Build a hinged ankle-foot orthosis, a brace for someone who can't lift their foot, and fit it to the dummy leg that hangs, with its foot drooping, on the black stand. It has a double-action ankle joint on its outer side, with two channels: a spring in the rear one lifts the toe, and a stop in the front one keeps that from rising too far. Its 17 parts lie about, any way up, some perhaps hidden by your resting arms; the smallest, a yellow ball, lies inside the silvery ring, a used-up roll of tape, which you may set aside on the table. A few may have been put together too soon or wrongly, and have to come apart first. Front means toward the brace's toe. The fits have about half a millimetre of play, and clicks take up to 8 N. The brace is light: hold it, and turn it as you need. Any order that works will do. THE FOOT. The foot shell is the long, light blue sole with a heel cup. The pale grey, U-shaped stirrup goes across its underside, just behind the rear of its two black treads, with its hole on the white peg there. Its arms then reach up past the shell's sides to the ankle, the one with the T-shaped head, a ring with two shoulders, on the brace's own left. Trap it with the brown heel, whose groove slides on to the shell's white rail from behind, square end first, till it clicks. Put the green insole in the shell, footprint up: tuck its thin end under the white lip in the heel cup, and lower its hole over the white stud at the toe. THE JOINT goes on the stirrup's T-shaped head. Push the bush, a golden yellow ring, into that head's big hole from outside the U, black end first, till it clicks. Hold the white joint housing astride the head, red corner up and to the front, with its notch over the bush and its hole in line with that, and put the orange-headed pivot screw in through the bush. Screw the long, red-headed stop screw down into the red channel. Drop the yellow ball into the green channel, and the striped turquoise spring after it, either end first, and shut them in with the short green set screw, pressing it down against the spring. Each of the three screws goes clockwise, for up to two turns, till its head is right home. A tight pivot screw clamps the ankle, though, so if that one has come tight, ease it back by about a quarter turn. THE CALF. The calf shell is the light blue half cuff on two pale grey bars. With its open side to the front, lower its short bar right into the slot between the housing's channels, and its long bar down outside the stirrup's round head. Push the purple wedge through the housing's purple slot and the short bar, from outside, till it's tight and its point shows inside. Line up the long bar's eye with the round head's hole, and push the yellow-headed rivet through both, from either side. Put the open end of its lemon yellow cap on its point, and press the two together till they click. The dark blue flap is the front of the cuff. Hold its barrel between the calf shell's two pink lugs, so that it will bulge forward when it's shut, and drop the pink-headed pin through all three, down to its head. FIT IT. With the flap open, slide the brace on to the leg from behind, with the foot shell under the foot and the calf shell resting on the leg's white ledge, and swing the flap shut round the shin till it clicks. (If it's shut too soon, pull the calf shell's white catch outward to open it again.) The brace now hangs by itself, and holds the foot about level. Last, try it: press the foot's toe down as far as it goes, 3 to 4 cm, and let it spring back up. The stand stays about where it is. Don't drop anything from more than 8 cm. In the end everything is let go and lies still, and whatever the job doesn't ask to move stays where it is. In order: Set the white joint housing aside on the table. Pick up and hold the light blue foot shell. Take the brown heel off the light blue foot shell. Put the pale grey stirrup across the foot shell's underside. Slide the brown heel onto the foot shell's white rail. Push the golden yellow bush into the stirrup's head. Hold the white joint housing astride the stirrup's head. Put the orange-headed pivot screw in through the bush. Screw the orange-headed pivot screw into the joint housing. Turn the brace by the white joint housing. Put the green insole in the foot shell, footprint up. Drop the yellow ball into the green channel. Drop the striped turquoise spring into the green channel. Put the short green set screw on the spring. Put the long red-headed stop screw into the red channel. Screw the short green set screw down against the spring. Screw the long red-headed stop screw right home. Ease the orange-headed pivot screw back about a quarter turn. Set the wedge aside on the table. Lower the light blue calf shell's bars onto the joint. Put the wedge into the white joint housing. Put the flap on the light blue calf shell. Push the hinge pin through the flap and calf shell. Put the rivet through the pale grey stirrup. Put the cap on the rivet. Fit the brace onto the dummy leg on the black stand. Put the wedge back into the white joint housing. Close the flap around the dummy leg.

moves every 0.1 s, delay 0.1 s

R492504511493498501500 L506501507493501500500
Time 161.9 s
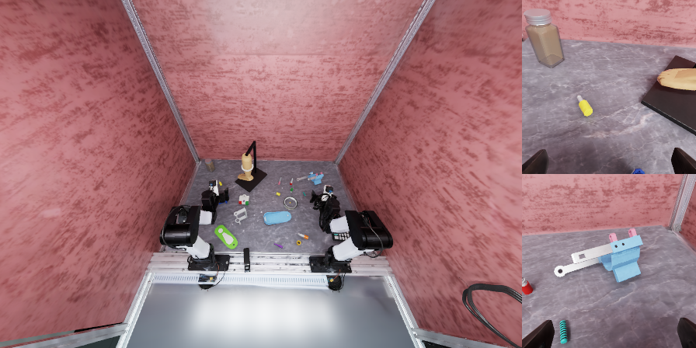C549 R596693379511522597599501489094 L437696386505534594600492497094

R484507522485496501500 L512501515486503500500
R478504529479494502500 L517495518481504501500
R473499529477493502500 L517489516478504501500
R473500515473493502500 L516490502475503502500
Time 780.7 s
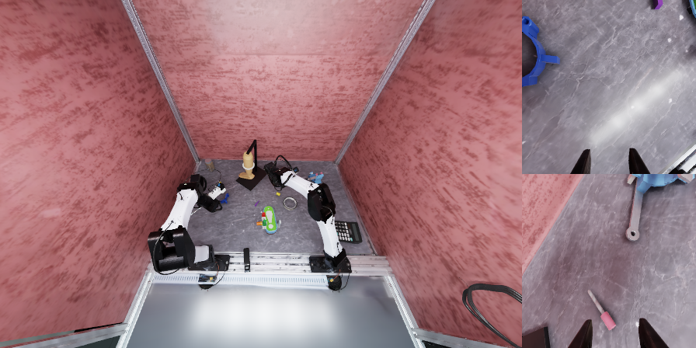C549 R549694404549564560547538420035 L445686347537591517579479443029

R530478512521510503500
R533479509521511503500
R543483505521513502500
R536480507519511502500
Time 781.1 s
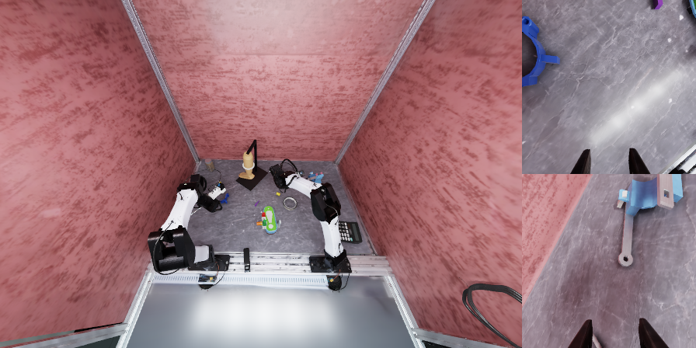C549 R559696405555557561540547421035 L445686347537591517579479443029

R536480504519511502500
R535480500520511502500
R538481496519511501500
R536481498518511501500
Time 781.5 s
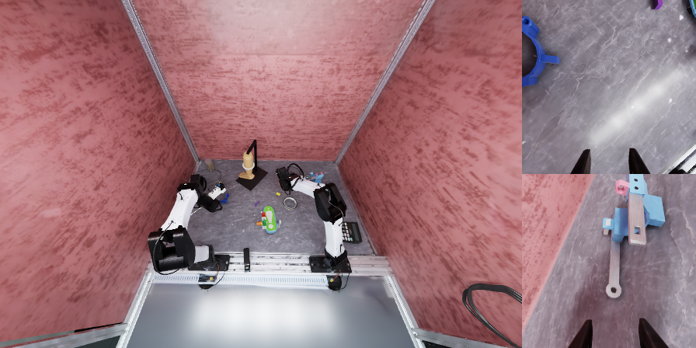C549 R570698404562550561533554422035 L445686347537591517579479443029

R531479499517510501500
R524479498516508501500
R520479497514507501500
R518479497513506501500
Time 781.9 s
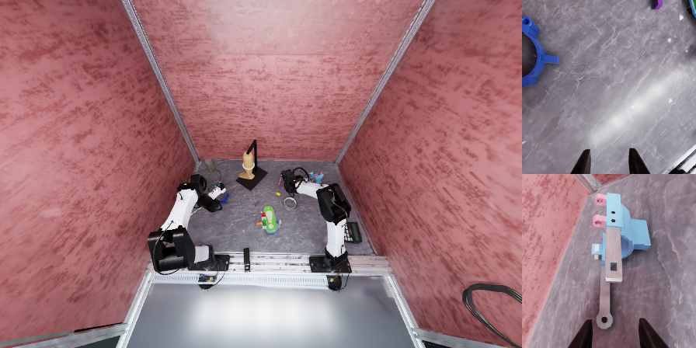C549 R578698402566545560528560425035 L445686347537591517579479443029

R516480498512505501500
R515481497511505500500
R515482498510505500500
R514482498510504500500
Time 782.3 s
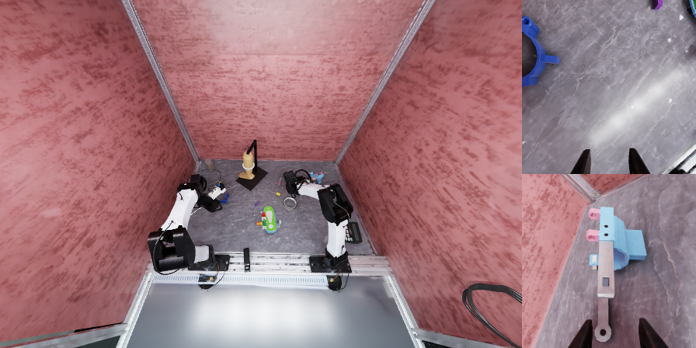C549 R581698401569542559525563426035 L445686347537591517579479443029

R515482497510504501500
R512482497509504501500
R509480499508503501500
R506480500508502500500
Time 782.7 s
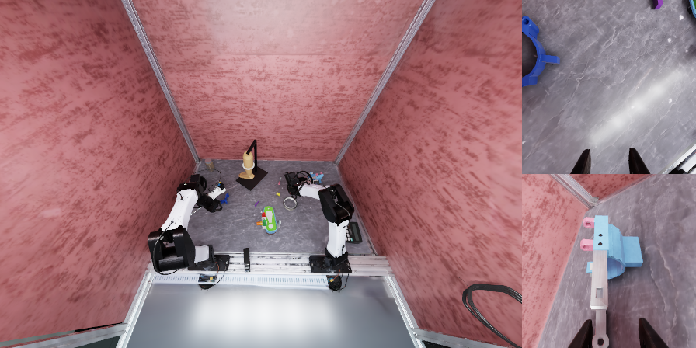C549 R583698401570541559524564427035 L445686347537591517579479443029

R506480500507502500500
R506481499507502500500
R506482499506502500500
R505484499505502500500
